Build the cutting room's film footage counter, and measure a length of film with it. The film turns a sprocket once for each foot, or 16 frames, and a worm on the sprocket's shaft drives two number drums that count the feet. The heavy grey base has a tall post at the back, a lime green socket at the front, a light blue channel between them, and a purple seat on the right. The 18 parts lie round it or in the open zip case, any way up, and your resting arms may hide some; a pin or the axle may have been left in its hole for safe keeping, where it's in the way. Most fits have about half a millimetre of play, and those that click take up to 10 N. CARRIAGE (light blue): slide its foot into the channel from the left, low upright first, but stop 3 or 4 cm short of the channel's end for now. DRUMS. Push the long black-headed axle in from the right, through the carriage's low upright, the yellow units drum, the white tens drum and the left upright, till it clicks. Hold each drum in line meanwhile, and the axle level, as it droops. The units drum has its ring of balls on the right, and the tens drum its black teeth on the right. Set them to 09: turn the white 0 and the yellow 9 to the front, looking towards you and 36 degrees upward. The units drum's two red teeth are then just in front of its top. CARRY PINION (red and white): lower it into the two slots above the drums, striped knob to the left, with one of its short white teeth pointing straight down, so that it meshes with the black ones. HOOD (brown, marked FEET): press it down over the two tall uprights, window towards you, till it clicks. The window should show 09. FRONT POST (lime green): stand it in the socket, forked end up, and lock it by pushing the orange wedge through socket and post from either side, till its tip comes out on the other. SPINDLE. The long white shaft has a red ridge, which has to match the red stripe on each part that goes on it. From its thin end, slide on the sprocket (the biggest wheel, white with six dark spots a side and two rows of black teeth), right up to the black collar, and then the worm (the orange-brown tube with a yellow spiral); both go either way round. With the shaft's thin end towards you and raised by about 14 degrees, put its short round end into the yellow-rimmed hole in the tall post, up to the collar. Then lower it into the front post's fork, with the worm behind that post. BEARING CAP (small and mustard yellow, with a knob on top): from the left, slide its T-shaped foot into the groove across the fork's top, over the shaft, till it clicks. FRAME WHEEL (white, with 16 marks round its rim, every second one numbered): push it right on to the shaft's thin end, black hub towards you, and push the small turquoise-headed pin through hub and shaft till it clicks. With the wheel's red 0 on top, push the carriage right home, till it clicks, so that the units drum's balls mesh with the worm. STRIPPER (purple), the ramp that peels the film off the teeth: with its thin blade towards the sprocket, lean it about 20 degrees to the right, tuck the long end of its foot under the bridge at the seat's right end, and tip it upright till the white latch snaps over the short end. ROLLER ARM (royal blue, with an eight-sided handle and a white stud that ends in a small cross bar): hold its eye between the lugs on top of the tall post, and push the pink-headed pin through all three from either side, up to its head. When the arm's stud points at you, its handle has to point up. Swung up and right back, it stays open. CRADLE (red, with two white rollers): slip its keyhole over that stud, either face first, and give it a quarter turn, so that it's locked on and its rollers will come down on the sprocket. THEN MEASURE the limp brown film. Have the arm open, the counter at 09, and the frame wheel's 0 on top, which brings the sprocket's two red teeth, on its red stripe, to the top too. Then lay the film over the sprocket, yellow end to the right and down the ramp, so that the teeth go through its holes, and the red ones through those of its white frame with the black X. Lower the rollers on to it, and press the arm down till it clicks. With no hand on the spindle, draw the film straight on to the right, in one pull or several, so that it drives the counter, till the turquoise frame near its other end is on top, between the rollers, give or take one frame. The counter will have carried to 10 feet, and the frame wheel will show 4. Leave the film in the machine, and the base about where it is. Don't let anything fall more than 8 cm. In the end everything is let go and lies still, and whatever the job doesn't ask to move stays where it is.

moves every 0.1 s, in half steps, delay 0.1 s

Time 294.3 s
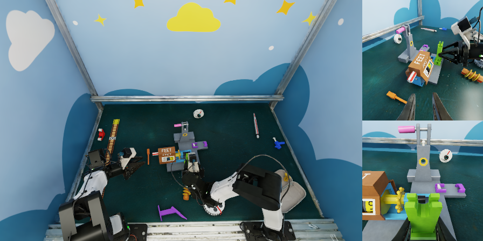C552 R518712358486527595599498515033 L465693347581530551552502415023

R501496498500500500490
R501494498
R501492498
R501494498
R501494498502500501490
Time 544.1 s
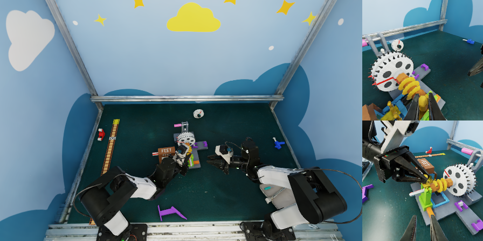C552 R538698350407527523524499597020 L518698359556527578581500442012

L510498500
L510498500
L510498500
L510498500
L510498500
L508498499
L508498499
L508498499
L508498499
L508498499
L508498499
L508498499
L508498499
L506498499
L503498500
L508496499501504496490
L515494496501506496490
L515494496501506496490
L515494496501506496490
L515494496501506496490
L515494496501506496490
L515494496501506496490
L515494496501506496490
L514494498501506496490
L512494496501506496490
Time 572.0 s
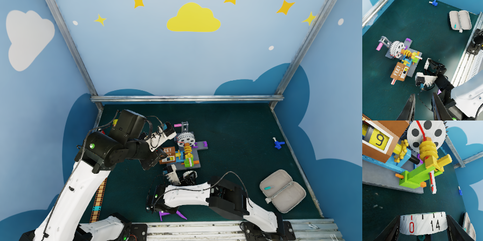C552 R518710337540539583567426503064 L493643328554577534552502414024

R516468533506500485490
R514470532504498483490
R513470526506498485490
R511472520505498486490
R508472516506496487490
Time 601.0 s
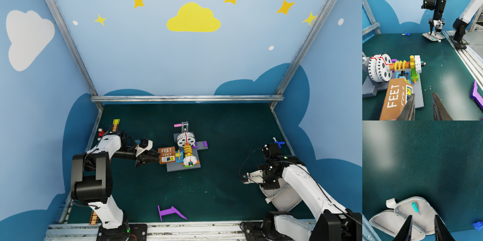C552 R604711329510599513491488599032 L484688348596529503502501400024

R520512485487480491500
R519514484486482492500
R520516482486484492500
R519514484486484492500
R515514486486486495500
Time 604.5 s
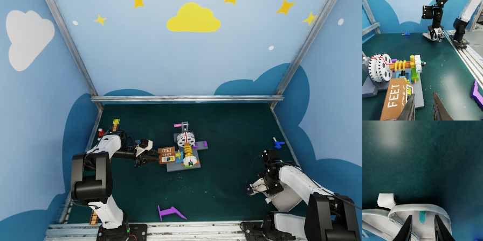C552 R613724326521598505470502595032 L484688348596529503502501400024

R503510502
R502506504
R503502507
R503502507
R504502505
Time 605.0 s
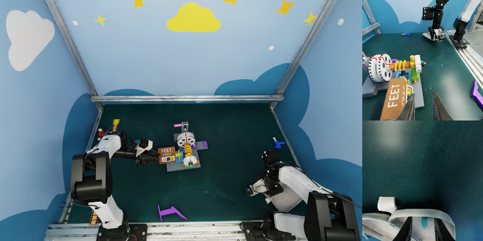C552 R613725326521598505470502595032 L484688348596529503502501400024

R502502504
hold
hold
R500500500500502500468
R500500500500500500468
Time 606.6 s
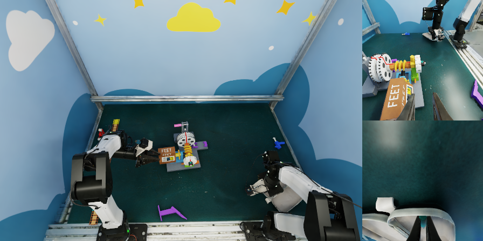C552 R613725325521598503471504596009 L484688348596529503502501400024

R499446494
R496444499502502501492
R494446501502502504492
R487448501506510512492
R480450503509518519492
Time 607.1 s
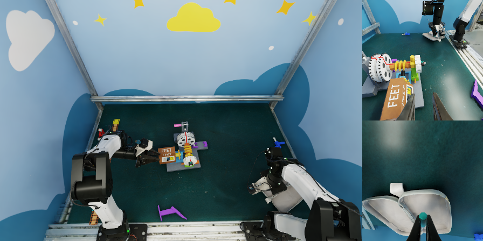C552 R613716326520598503471503596009 L484688348596529503502501400024

R467450509516528526492
R456450513521534532492
R443450519526538536492
R433448522528540537492
R424448527528542537492
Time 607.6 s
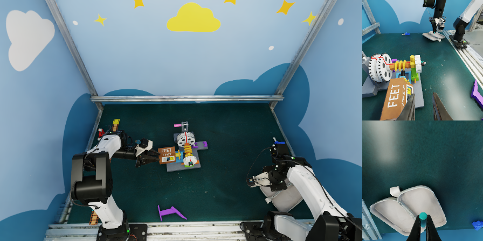C552 R607708327506599513491487599009 L484688348596529503502501400024

R417450532528542540492
R411450535530544541492
R411448540532544542492
R407444545536544543492
R408442550538546544492
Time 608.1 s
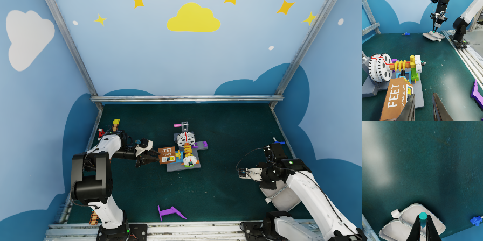C552 R591702330492596527516474595009 L484688348596529503502501400024

R432452545530536534492
R433454543529536535492
R429452545531536536492
R438456542530530531492
R436454543531532532492
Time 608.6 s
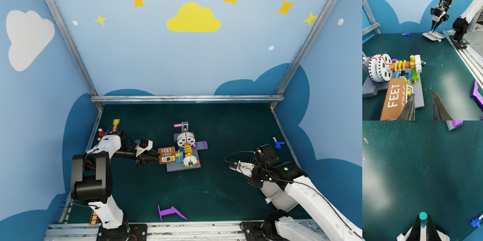C552 R577697335480588542536466587009 L484688348596529503502501400024

R430456544532536535492
R439460538530530531492
R434454542532532535492
R429450545534536539492
R432452540532530535492
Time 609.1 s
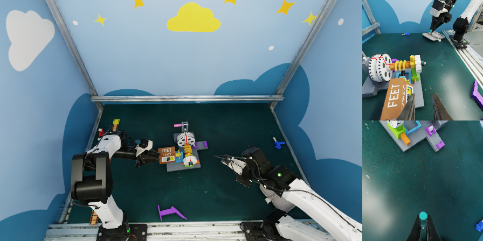C552 R565694338476580555552463577009 L484688348596529503502501400024

R427450541531532539492
R424448545533536543492
R432452538530530538492
R431450539530532541492
R427446541532536545492
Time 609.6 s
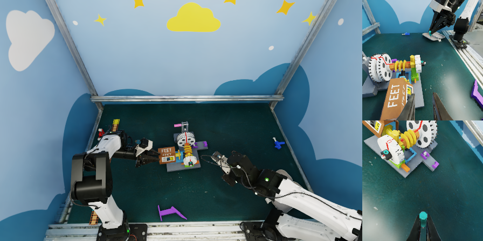C552 R552691341473570566567464565009 L484688348596529503502501400024

R415444538534536549492
R412442538535538551492
R416442539535538551492
R419442536535538551492
R425438533533536550492
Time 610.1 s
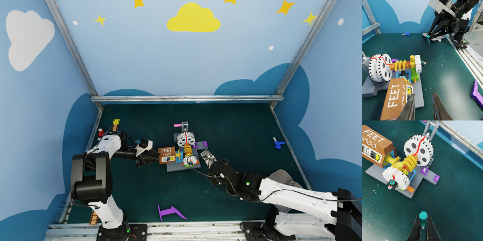C552 R537693343475558578580467550009 L484688348596529503502501400024

R429432531533532550492
R438428532531530549492
R446432528528528547492
R451438524526526543492
R455442519526524540492
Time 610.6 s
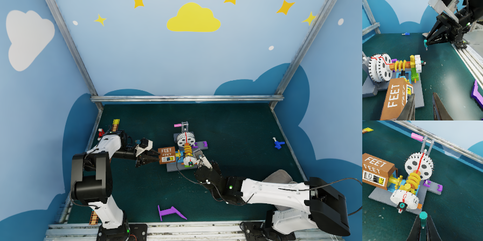C552 R528691346478545587590474536009 L484688348596529503502501400024

R458446517524522539492
R461450517522520538492
R467450516521520537492
R468452514521518537492
R469454513519518535492
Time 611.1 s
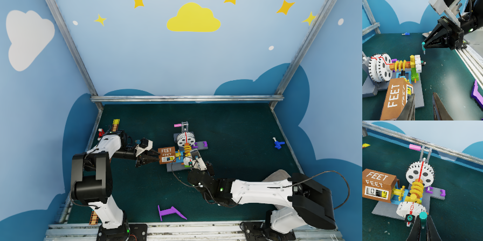C552 R523691348482537591594480526009 L484688348596529503502501400024

R470456511520518534492
R473458510519516533492
R475460507519516533492
R478466507517514532492
R479472505515512530492
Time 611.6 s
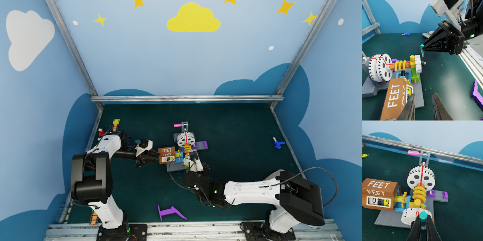C552 R520692349485530594597486520009 L484688348596529503502501400024

R485476504513510526492
R488480504511508522492
R493484503510506517492
R497490500508506513492
R500496500506506512492
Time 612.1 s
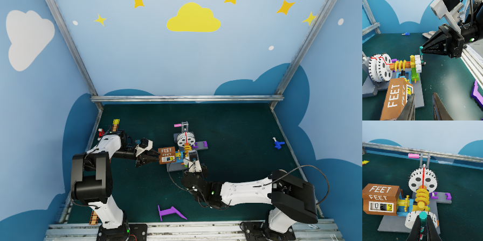C552 R519693350486527595598490518009 L484688348596529503502501400024

R498492499506506509492
R497490500506506512492
R497486500506506512492
R497486500506504512492
R498486499506504512492
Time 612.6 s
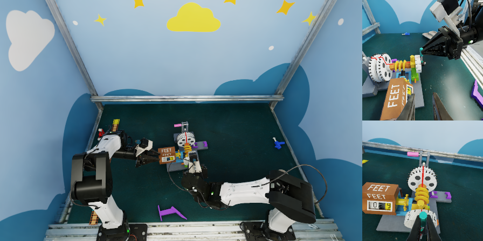C552 R519694350486527595598490517009 L484688348596529503502501400024

R498486499506504512492
R497486500506504509492
R497488500504504508492
R498492499
R498494499
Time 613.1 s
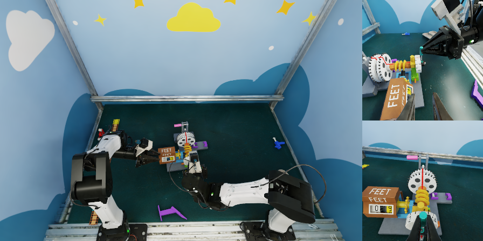C552 R519693350487524596599494515009 L484688348596529503502501400024

R498496499
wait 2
R496502499
R492506497
R492506497
R494502498
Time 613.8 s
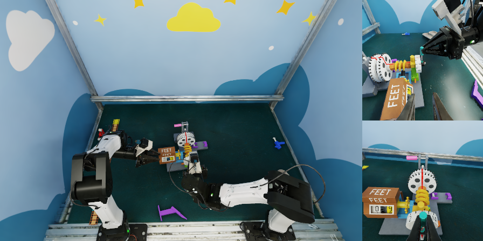C552 R518694349487524596599494515009 L484688348596529503502501400024

R496496499
R497494500
R497494500
R496494502
R496496502
R497496500
R497496500
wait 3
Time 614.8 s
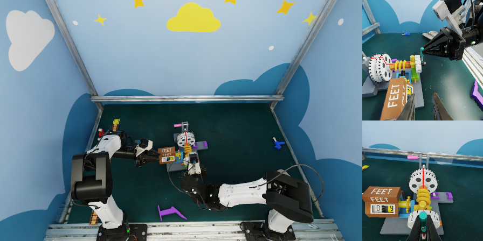C552 R518693349487524596599495514009 L484688348596529503502501400024

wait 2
R502502501497500500492
R502502504
R502506504496500502492
R502508504
R502512504
R502516504
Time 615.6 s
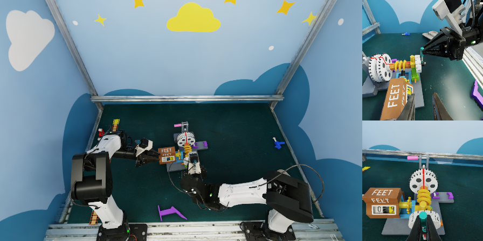C552 R518693349487524596599497514009 L484688348596529503502501400024

R503520502
R503524502
R503520502
R503518502
R504516501
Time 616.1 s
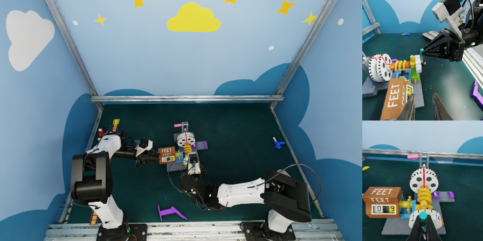C552 R517694349487524596599497514009 L484688348596529503502501400024

R506516502
R506516502
R506516502
R506516499
R504514501
R504512501497500493492
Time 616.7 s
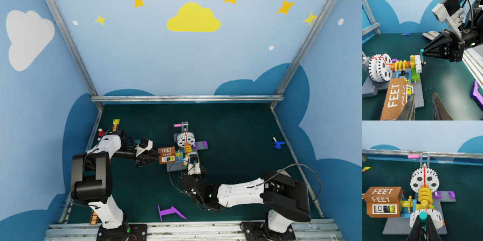C552 R517695349486524596599498515009 L484688348596529503502501400024

R506510502497500493492
R506510502497500493492
R506508502499500494492
R507508500499502494492
R507508500499502494492
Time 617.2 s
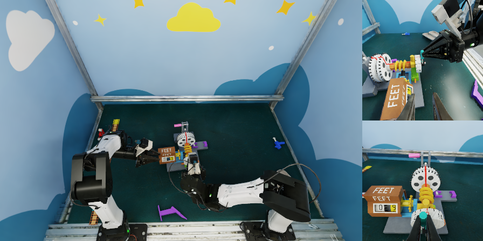C552 R517695349485525596599499515009 L484688348596529503502501400024

R507506500499502494492
R507508500499502494492
R507506500499502494492
R507506500499502494492
R507506500499502494492
R506504499
R506504499
R504504501
R504504501
R504504501
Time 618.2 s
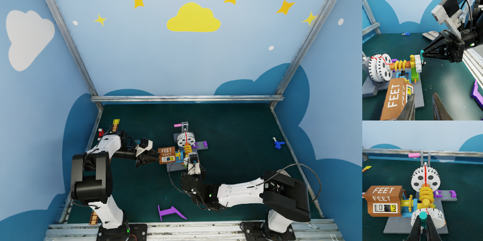C552 R517695349486525596599499515009 L484688348596529503502501400024

R506504499
R506504499
R504504501
R504504501
R504504501
R503498500
R500494497501498496492
R501488498500498493492
R501482498500498493492
R506480499501500491492
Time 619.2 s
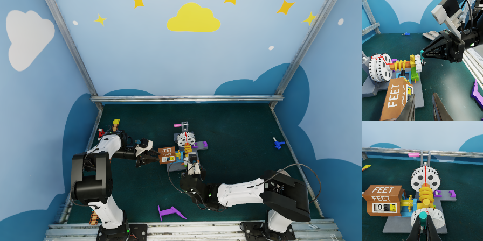C552 R517695349486526596599497515009 L484688348596529503502501400024

R512478501503500492492
R512480501503500495492
R509480501
R509482501
R508482503
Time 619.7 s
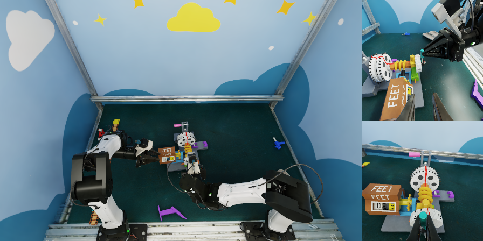C552 R517694349486526595599494516009 L484688348596529503502501400024

R508482503
R508482503
R506484502
R505486503
R500488503
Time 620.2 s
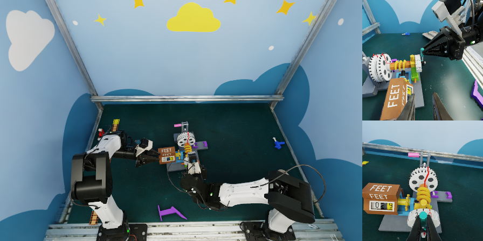C552 R520694349489527596598488515009 L484688348596529503502501400024

R490488500500498510492
R468472497502494521492
R463470496503494524492
R467470499503494524492
R470472498504494522492
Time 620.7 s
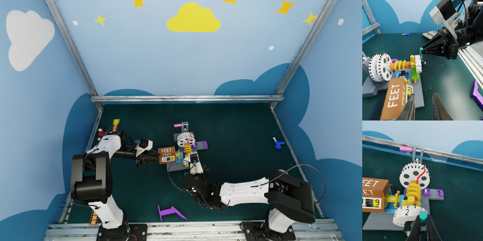C552 R522695350492527596598484512009 L484688348596529503502501400024

R475480497503494517492
R482488497502496511492
R490494498500498507492
R496498499
hold
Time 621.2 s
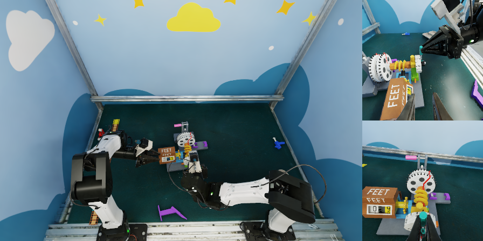C552 R519692350488525596599493514009 L484688348596529503502501400024

hold
hold
hold
R500488497499498494492 L500502507499494502540
R496474495499494492492 L500504514498490503540
R496458485497490493492 L502502511499488504540
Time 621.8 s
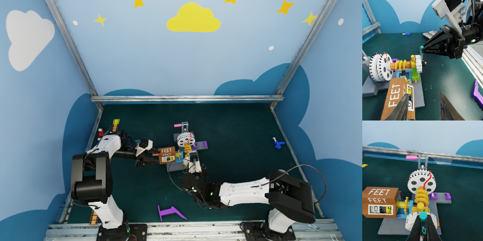C552 R518691350487525596599493515009 L484689349596529504504500400063

R497448473499486494492 L503498507499488504521
R491458450499482494492 L505494503502490504512
R484472432499478492492 L505498503502490504500
R481484426498478489492 L506500502501492506500
R483494424498480489492 L506500502501492506500
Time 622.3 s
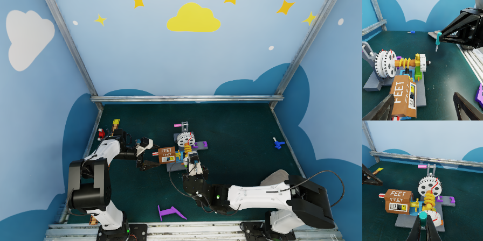C552 R514681339474525593596496528009 L484689350595531511512499401083

R483496424500480490492 L506498502502494504500
R482496421500482493492 L507500500502494504500
R494496447502490494492 L507500500
R494496449503492495492 L508500499502496504500
R492492445502492497492 L510498500504496505500
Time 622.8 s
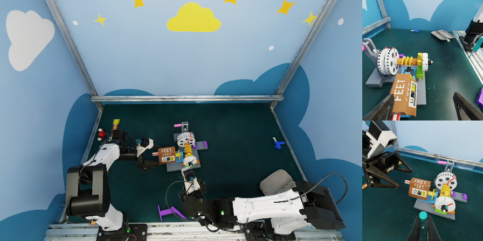C552 R509680324461527588590494542009 L484689350594532514516497401083

R483490430504488498492 L510498497504494505500
R489488446504492498492 L507496500505496503500
R491490450504492498492 L505498503503494502500
R488494448504492498492 L507502505502494504500
R481494430504486498492 L507502500502494504500
